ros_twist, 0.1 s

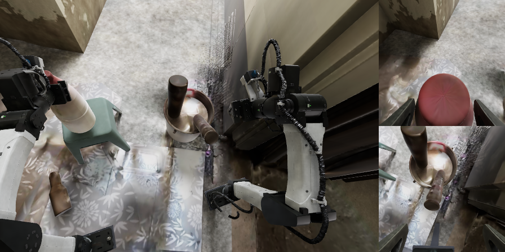R 272 -347 644, 46 -1 -89, 0 -100 1, 94. L 536 250 587, 83 -4 -56, -8 -100 -5, 73. Camera 82 -6 1149, 31 -25 -91, -31 -94 15

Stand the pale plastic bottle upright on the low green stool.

right_twist: {linear: {x: 0.000, y: 0.000, z: 0.000}, angular: {x: 0.00, y: 0.00, z: 0.00}}
right_gripper: {position: 0.094}
left_twist: {linear: {x: -0.002, y: 0.019, z: -0.081}, angular: {x: 0.01, y: 0.03, z: 0.03}}
left_gripper: {position: 0.032}
